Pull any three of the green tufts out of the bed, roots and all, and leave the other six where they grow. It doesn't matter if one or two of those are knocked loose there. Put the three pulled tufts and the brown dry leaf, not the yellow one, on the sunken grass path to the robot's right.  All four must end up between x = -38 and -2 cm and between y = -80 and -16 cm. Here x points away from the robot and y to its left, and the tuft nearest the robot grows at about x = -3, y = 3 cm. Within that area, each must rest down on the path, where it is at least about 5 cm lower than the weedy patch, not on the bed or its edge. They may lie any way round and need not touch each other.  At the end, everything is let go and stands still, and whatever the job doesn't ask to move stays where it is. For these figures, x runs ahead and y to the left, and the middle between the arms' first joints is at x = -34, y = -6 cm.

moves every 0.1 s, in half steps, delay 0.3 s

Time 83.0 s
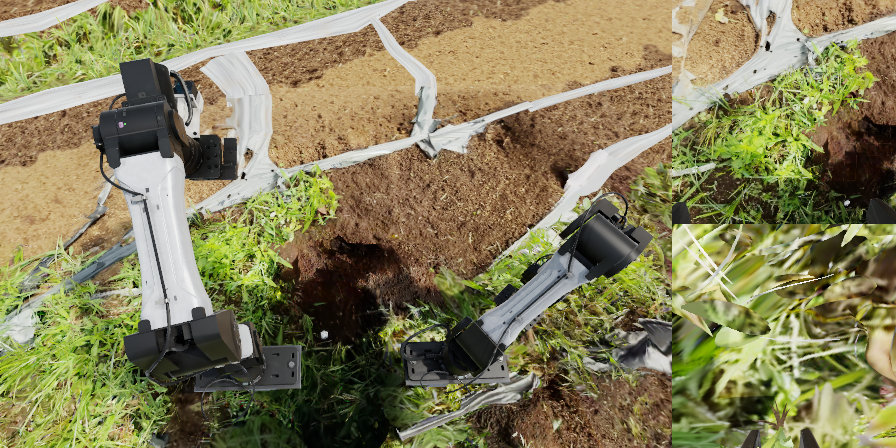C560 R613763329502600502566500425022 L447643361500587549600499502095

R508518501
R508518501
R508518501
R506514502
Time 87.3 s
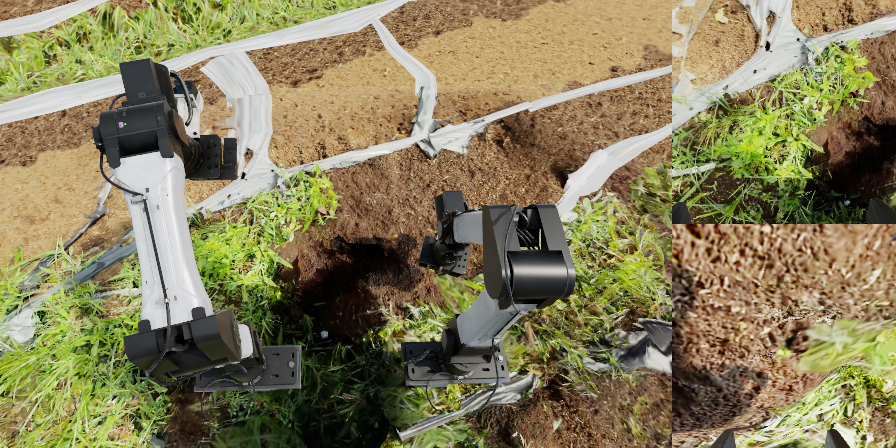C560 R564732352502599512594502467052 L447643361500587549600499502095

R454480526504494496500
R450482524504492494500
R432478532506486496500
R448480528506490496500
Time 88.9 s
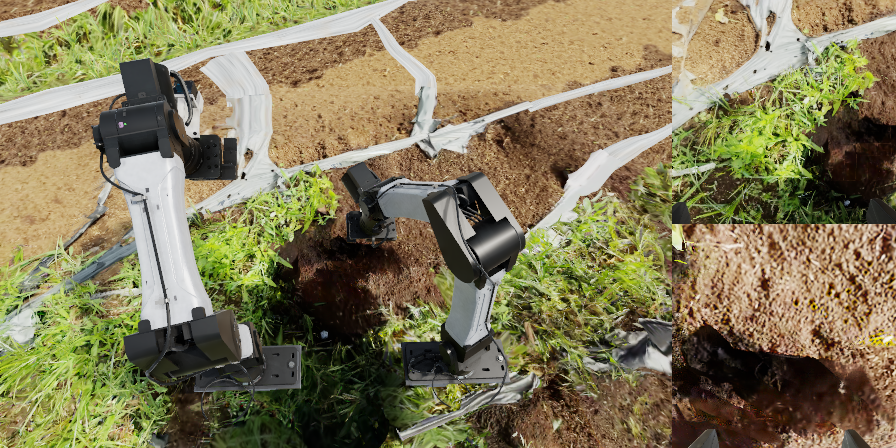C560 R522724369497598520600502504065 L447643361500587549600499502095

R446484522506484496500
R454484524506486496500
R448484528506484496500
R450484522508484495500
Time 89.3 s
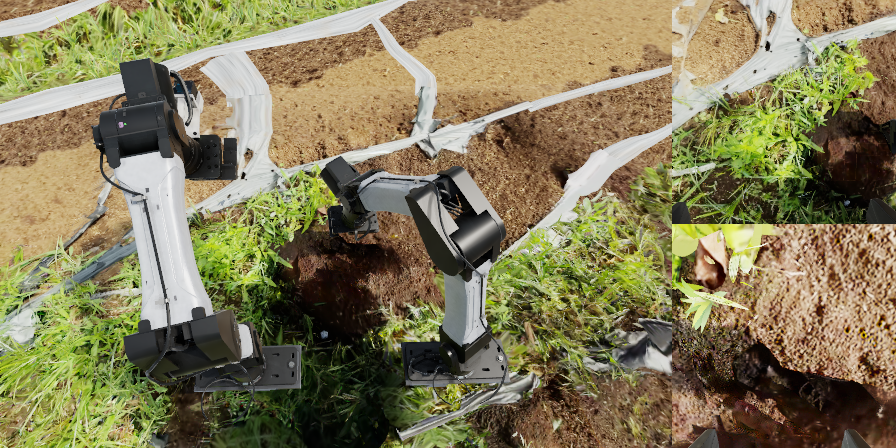C560 R511722373495597522599503513065 L447643361500587549600499502095

R461486515506488496500
R471488512506490496500
R477490514506492496500
R479490514506492496500
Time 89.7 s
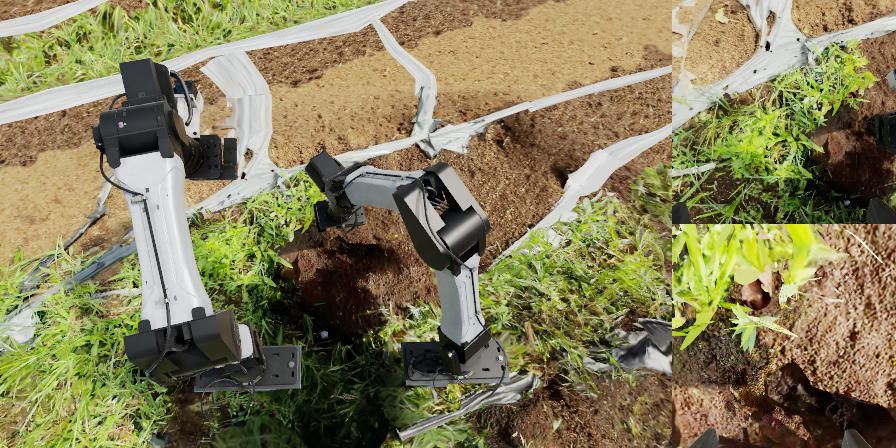C560 R503721376493597523598503520065 L447643361500587549600499502095

R481490512506494496500
R481490512506494496500
R481488512504494496500
R481490512504494496500
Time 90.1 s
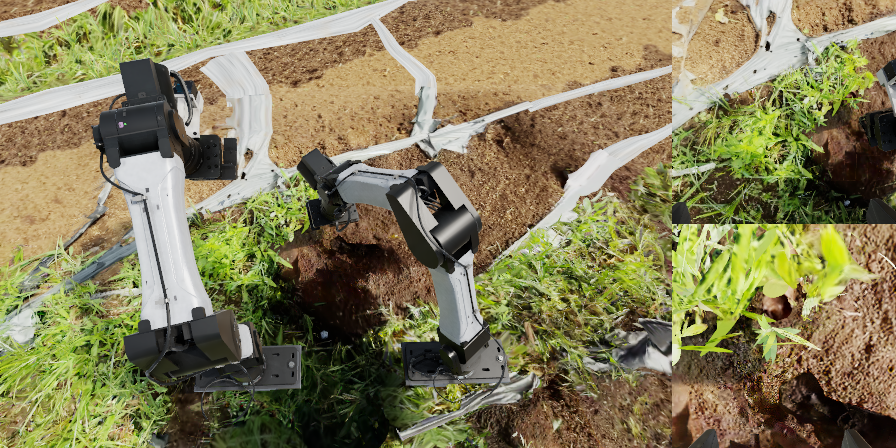C560 R500721378492597523597502524065 L447643361500587549600499502095

R487490509504496498500
R492492505504498498500
R496492504
R496492504
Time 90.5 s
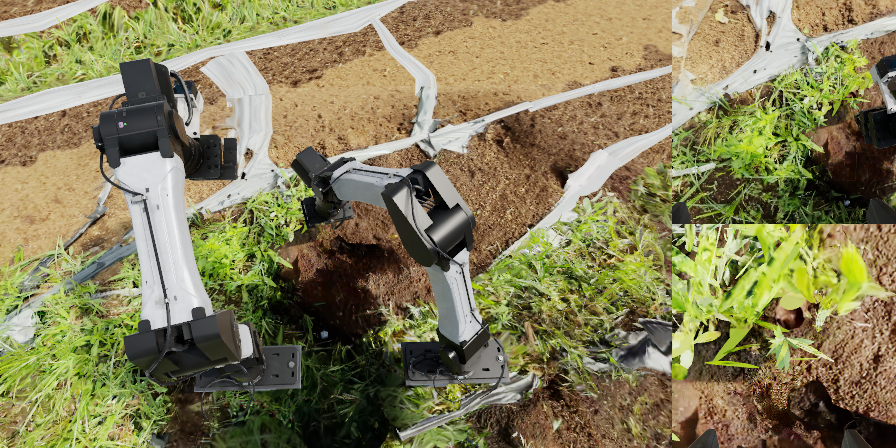C560 R497720379492597523596502527065 L447643361500587549600499502095

R496492504
R494492504
R494492504
R496494504
R500498504
hold
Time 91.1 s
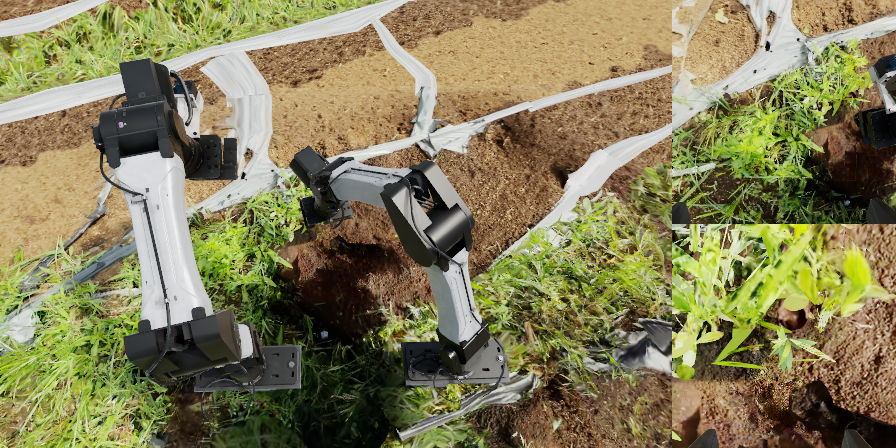C560 R496720379492597524596501527065 L447643361500587549600499502095

hold
hold
hold
R497522516492500497500
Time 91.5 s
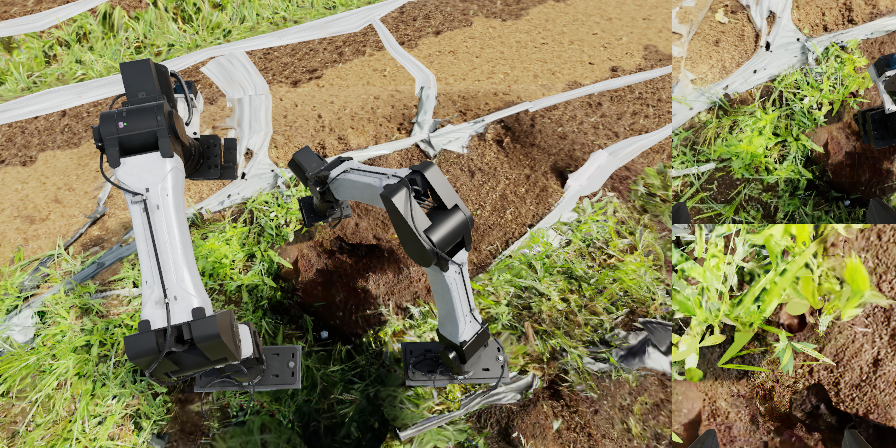C560 R496719380493597525596500528065 L447643361500587549600499502095

R495544533481500493500
R493564537477500494500
R502576526473500494500
R508568505478498496500
R502558498486498499500
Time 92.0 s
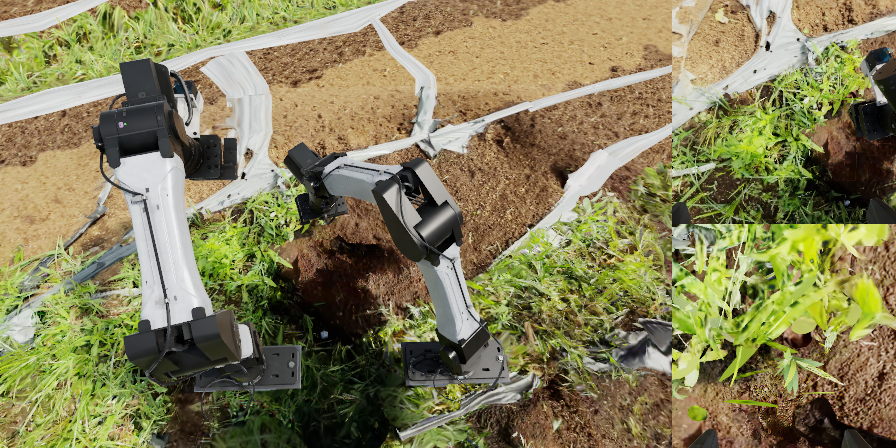C560 R494723384495597522596499528065 L447643361500587549600499502095

R500552494492498503500
R496550498494498504500
R494536500496500506500
R496524496496500506500
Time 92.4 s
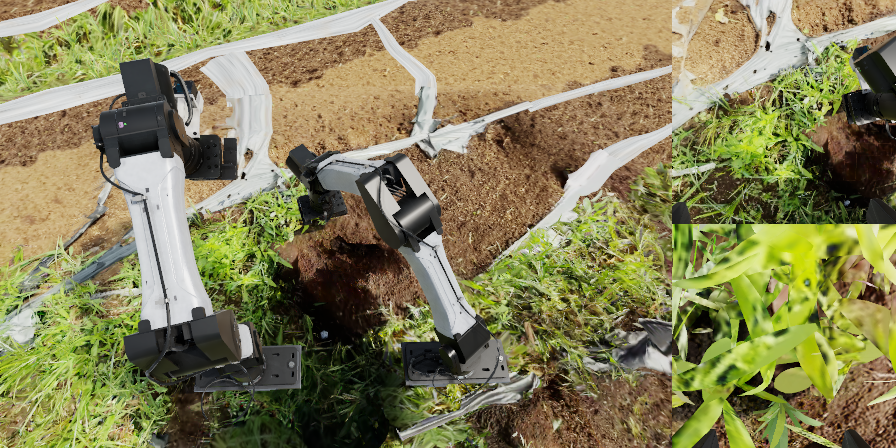C560 R495734387499599514596497528065 L447643361500587549600499502095

R496510496498500506500
R496504496
R498504494
R501506492
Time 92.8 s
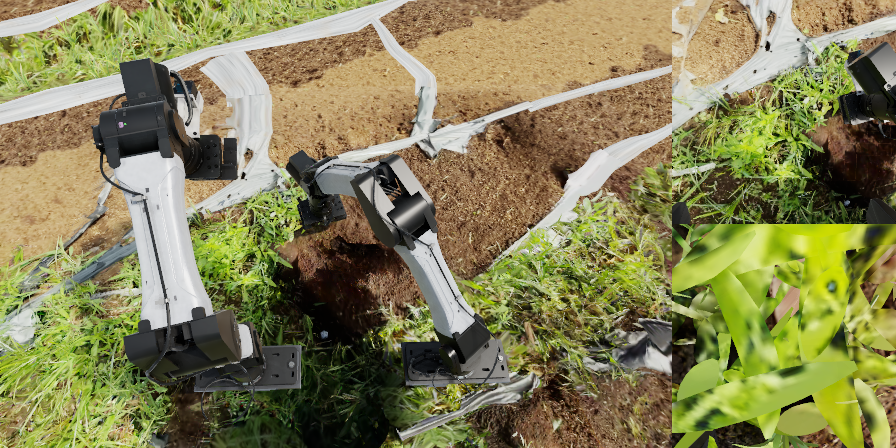C560 R495739387499599513596497528065 L447643361500587549600499502095

R501506492496500502460
R504504494496500502460
R502498500498500502460
R496496500500500502474
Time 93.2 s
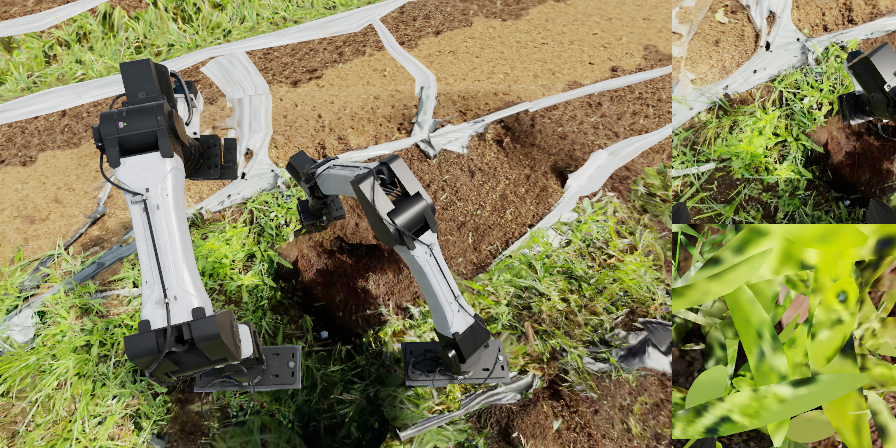C560 R494740387497599513596499528056 L447643361500587549600499502095

R496496500500500500477
R498496502500500500477
R498496502500500500477
R498480502
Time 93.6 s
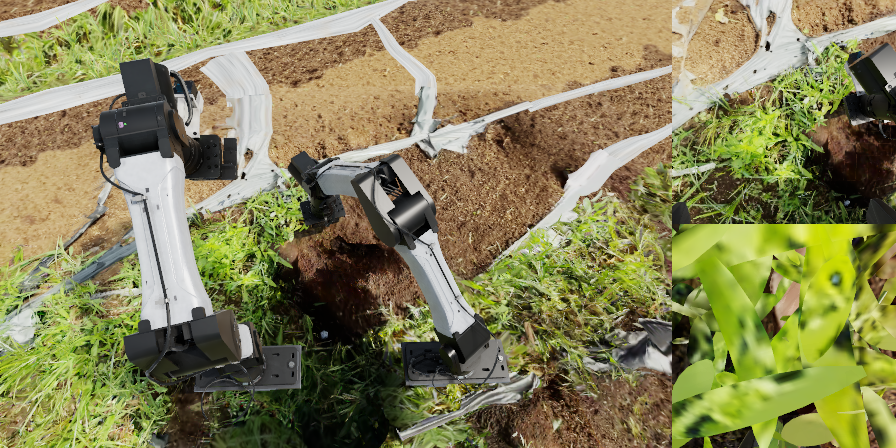C560 R495740386497599512596499528023 L447643361500587549600499502095

R498466500
R502450500
R502434502
R514412495
R525390490
R537382485
R541402485
